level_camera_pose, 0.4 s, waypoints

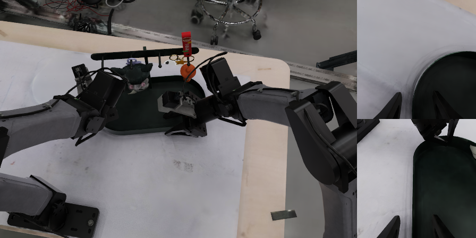R -24 793 364, -82 57 -8, -9 2 100, 45. L -215 791 410, -20 81 55, 93 -1 36, 45. Camera 827, 0 90 43, 100 0 0
R494698341418557492491502600045 L446698352480581555593499536045

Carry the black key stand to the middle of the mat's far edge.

R493700340419558493491500600046 L446700351480583552593500536046
